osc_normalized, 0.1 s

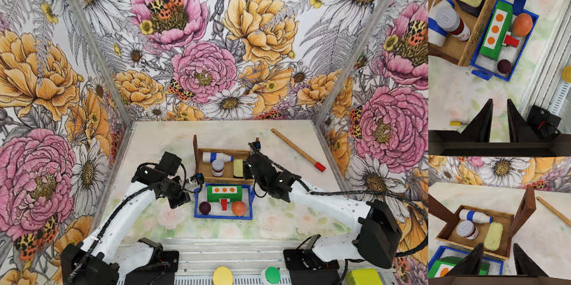R 334 -88 188, 82 12 -55, 15 -99 -1, 51. L 190 171 163, 13 -38 -92, -93 -37 2, 24. Camera -126 71 889, 63 -1 -78, -1 -100 0

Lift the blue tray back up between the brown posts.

[0.013, -0.164, -0.015, -0.023, 0.054, 0.035, -0.07, -0.024, -0.078, -0.041, 0.002, -0.001, -0.062, 0.51]
